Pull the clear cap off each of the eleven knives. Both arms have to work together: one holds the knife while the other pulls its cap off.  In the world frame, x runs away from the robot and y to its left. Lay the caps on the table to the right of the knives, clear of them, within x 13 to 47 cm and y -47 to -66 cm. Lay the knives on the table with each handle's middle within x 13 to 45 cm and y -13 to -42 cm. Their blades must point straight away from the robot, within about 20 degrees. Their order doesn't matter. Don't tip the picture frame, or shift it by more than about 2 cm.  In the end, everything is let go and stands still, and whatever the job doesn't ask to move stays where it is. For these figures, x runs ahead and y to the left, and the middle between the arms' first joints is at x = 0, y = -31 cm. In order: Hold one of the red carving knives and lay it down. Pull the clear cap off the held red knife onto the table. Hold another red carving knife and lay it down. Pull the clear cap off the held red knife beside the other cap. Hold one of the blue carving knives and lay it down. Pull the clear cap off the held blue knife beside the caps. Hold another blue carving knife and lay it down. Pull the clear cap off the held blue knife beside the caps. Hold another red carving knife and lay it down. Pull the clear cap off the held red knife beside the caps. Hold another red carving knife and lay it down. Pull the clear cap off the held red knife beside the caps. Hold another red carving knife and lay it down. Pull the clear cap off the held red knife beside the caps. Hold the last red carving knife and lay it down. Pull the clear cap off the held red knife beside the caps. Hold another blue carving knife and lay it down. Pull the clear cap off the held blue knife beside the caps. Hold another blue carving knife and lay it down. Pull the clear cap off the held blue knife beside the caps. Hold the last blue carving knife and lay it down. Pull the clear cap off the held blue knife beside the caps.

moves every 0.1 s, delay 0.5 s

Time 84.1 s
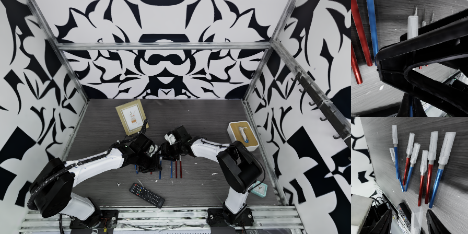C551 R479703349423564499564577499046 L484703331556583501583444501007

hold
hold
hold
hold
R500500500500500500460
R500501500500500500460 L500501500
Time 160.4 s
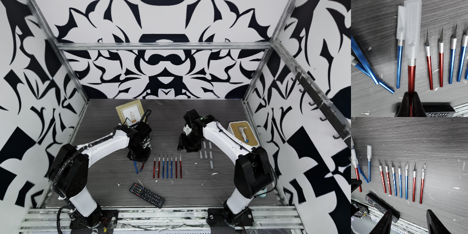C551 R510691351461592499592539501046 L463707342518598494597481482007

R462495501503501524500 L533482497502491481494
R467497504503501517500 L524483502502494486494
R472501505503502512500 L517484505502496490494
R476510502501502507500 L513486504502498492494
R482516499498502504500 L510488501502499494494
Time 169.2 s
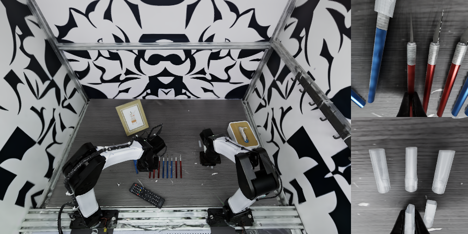C551 R545719344500600500600500501011 L468720336501600500600499501007

R500499500500500500514 L500500501500500500515
R500499500500500501513 L500500501500500500515
R500499501500500501511 L500500501501500500512
hold
hold
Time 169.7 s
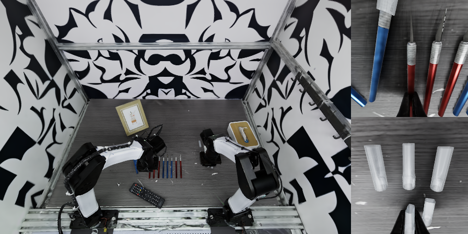C551 R546719343500600499600500501011 L468720336500600500600500501007

hold
R498487501 L501487500
R498475501 L501475500
R485458504501500505500 L496460504500506499500
R472445507502500509500 L493448511501511498500
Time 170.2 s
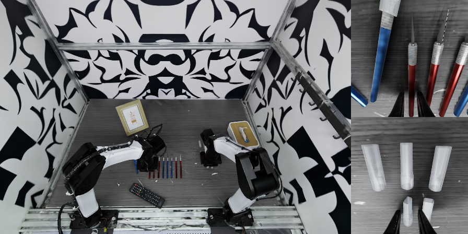C551 R546719343500600499600500501022 L468720336500600500600500502020

R461450506502500512500 L487456514502515498500
R455461502500500514500 L483471512501518499500
R454473498498501515500 L482486508500520500500
R466482497497502512500 L488492505500516500500
R464482501498502512500 L491497507501515498500
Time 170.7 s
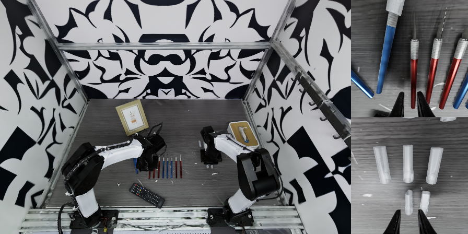C551 R545713345500600498600501501022 L467715337498600499600502499020

R463484503498502512500 L493502507502514498500
R460483504498501512500 L493505508502513498500
R463484504499501512500 L495505508502512498500
R473488502499502509500 L499502508502509497500
R477489502499502508500 L501504506502506497500
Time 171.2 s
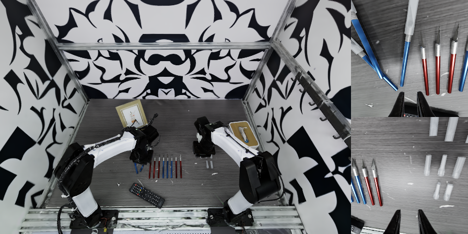C551 R531700348485599501599515502022 L461708342498600499598501482020

R478490503499501507500 L502506504502503498500
R478490503500501507500 L503507503501502498500
R480491502500500507500 L504506503
R482492502500500506500 L504506503
R482491504500500506500 L503507502
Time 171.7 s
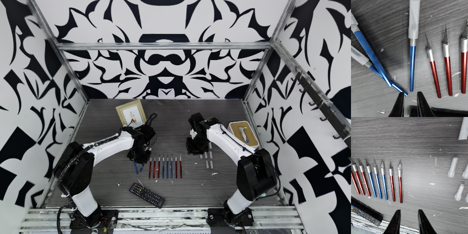C551 R521695349475597499597525501022 L457710343498600499595501470020

R482491504501500506500 L503507502
R482492502500500506500 L503507502
R485493501500500505500 L503505502
R487494502501500505500 L503504502
R489495502501500504500 L503502502
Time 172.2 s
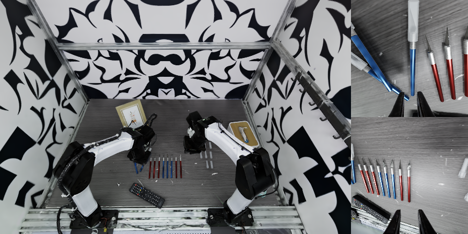C551 R517693350471596499596529500022 L457712344499600499595501468020

R490495502501500504500 L503502502
R491496501501500503500 L503502501
R491496501501500503500 L503502501
R491496501501500503500 L503502501
R491496501501500503500 L503502501
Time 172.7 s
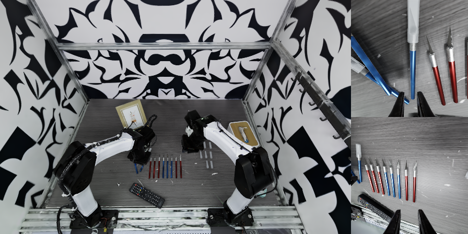C551 R514692350468595498595532500022 L457713344499600500595501467020

R492496501501500503500 L503502501
R493496502 L502502501
R494496502 L502501500
R494496502
R494496503
R494496503
R494496503
R494496503
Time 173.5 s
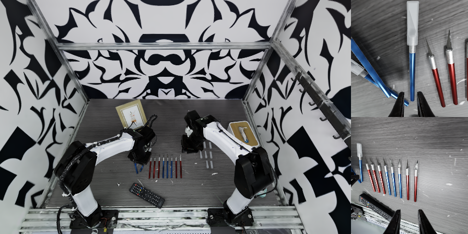C551 R513692350467595498595533500022 L457714344499600500595501467020

R494496503
R494496503
R495497502
R497498501
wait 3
L500503500500500500508
L500506501500500500508
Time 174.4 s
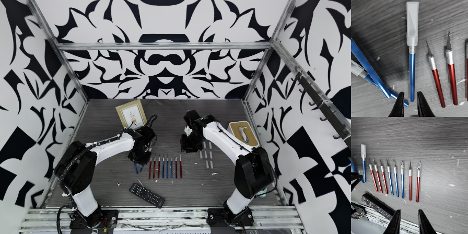C551 R512691350466594499594534500022 L457714344499600500595501467020

L500508500500500500505
L500509500
L500509501
L500507501
L500508501
L500508501
L500508502
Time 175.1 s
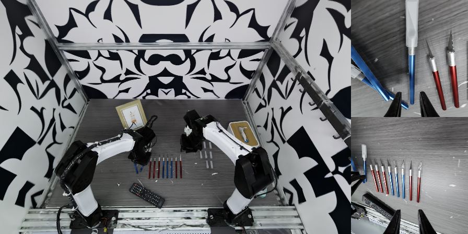C551 R512691350466594499594534500022 L458716344500600500594500467027

L501508502
L501508502
L500508501
L500500500
hold
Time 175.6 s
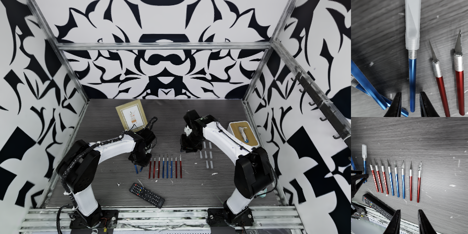C551 R512691350465594499594535500022 L457719344500600500594500467027

L500499500
L500498501
L500497501
L500496501
L500496501
R500500500500500500524 L500496501500500500473
R500500500500500500524 L500496501500500500473
R500500500500500500513 L500496501501500500489
L500496501501500500494
L500496501501500500494
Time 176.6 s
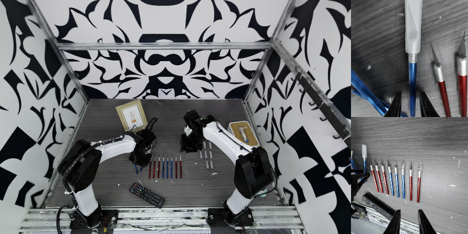C551 R512691350465594499594535500022 L457720344500600500594500467027

L500496501501500500494
L500496501
L500497501
L500487501
L500477501
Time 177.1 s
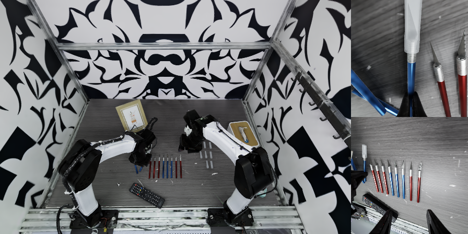C551 R512691350465594499594535500046 L457720344500600500594500467007

L503463499500499498494
L506451499501498496494
L507449498501497495494
L515462489498494490494
L523477481494490485494
R494502500500500504500 L530488475492487480494
R487503499500500508500 L535492474493486477494
R477506497500500515500 L539492475494485475494
R470510494499500520500 L543490479496485473494
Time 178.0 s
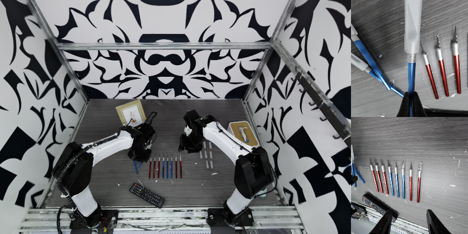C551 R512691350465594499594535500046 L459708345503600501595497468007

R464510493499500525500 L546488483498484471494
R460505497500500528500 L547487485499484471494
R454504499502500530500 L543486488500486473494
R452504500503500530500 L540485493501488475494
R462501501503500524500 L531485499502491481494
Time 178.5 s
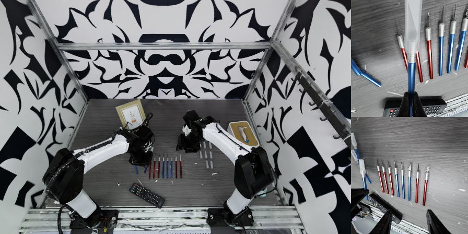C551 R508692350458591499591542500046 L467705336523597494596476483007

R467502504503500517500 L523486503502494486494
R472505507503500511500 L517487505502496490494
R476513504501500507500 L512489504502498493494
R482519500499500504500 L509491502502499494494
R487519499 L508491501502500495494
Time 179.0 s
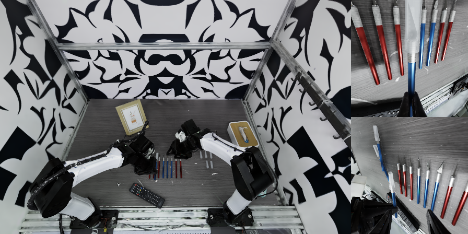C551 R494698347433575497575566497046 L478705328548588497588452499007

R491515499 L507491500502500495494
R493514500 L507491500502500495494
R495515499 L507492500502500495494
R495517499 L507492500502501495494
R495518498 L507492500502501496494
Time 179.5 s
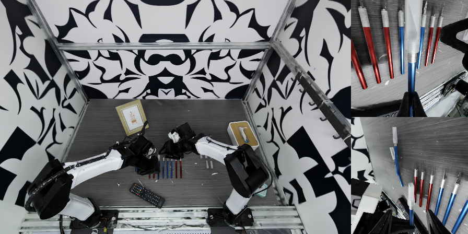C551 R484699349425566499566575500046 L481704329553585500585447503007

R495518499 L507491500502501496494
R497517499 L507491501502501496494
R500515500 L507491500502501496494
R502513500 L507491500502501496494
R503513500 L507491500502501496494
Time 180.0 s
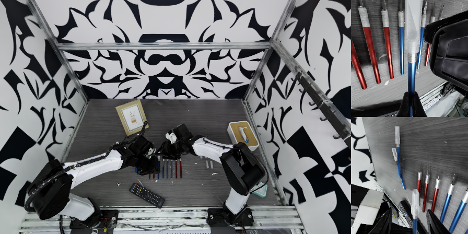C551 R481700349423564499564577500046 L481704329553585500584447503007

R504513500 L507491500502501496494
R504513500 L507491501502501496494
R504514499 L507492501502501496494
R504513499 L506493502501500496494
R504514499 L505494502501500497494
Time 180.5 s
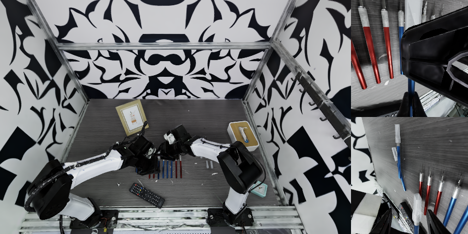C551 R479701348423564498564577500046 L481704329553585500584447503007

R504514499 L505495501501500497494
R504514499 L504495502
R504514499 L504495502
R504514499 L504495502
R503512499 L504495502
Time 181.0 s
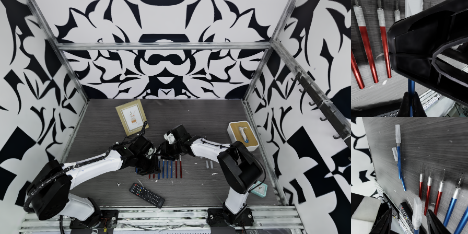C551 R479701349423563499563577500046 L482703329555584500584445503007

R502507500 L504495502
R501502501 L504495502
L504495502
L503496502
L503497501
L502498501
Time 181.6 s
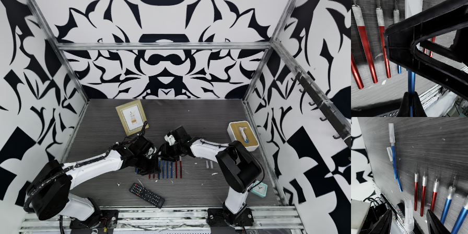C551 R480704348424565498565576499046 L482703329555584500584445503007

hold
hold
R500500500500500500460 L500499500
R500499501500500500460 L500498500
R500500500500500500474
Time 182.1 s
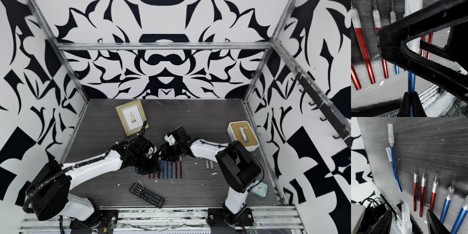C551 R480705348424565499565576499046 L483702329556583501583444502007

R501501501500501499490
R501501501500501499490
R501501501499501499490
R501501504 L500499498
R501501508 L500499495
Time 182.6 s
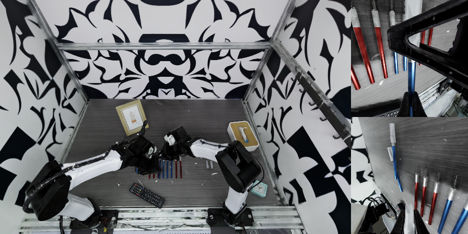C551 R479704348423564498564577500011 L483702329557582500582443502007

R501501514 L500499490
R501501520 L500499486
R502501526 L501499482
R504501530500503498490 L503500479501503499494
R516502515500501492490 L495501493502501504494
R528502502500500487490 L486505502501499510494
R540501494500500483490 L475511509500498517494
R547498492501500481490 L470511512500499522494
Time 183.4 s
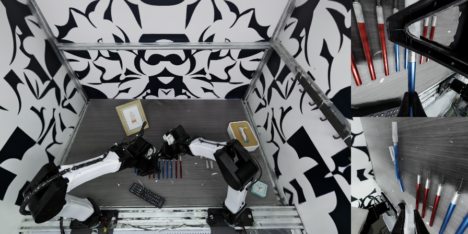C551 R478704350423564497564577501011 L482702327556583501583444504007

R542492492502499483490 L470512513500499522494
R544492490502498482490 L465516511499500524494
R547496488501498481490 L461518509498500526494
R544496489501499482490 L463516509498500524494
R546496489501499481490 L462515509498500525494
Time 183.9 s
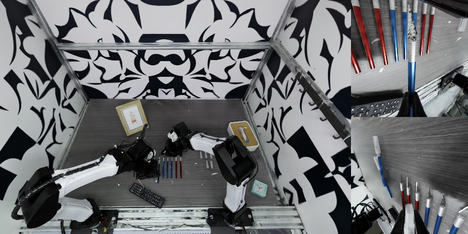C551 R486709355432573498573568497011 L481699324553585501585447501007

R548497486500499480490 L461515509498501526494
R545498486499499482490 L463514508498501525494
R548499485499499481490 L464519509498501525494
R551499483499499480490 L464524510498501525494
R547499484499499481490 L468525510498500523494
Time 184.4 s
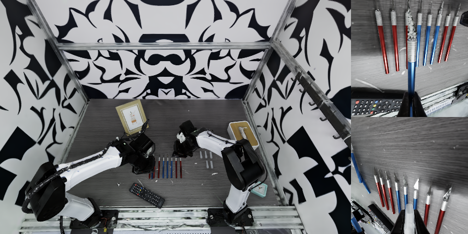C551 R501709352449586499586551499011 L473701328534594502594466502007

R549498484499499480490 L477532509498500517494
R550498484499499479490 L486536508499500512494
R547498484499499481490 L491536507499501509494
R542502485499499483490 L491533504499500508494
R535505486499499486490 L491526502499500507494
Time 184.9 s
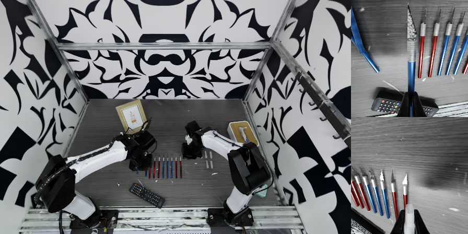C551 R516710350468595500595532500011 L465704332513599502599487502007

R530507488499500488490 L490521501499500506494
R526505490499500490490 L490519500498500507494
R521502494500500492490 L488519498498500507494
R515502497501500494490 L487517497497500508494
R510503498501500496490 L487515496497500507494
